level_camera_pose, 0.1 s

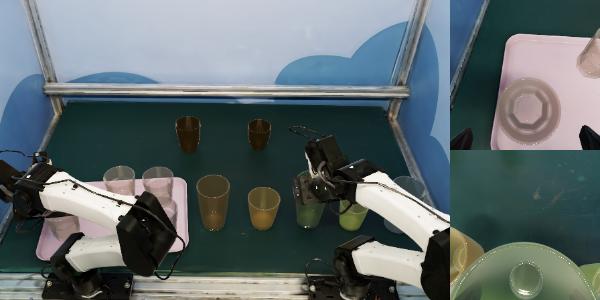R 218 832 825, -11 76 64, 99 -1 17, 81. L -410 821 770, -12 74 67, 99 1 17, 97. Camera 963, 0 65 76, 100 0 0
R554708456489576564599499517081 L398705442488574567599501517097

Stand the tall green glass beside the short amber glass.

R554705458489573567599500516074 L398706442489575566599499517098
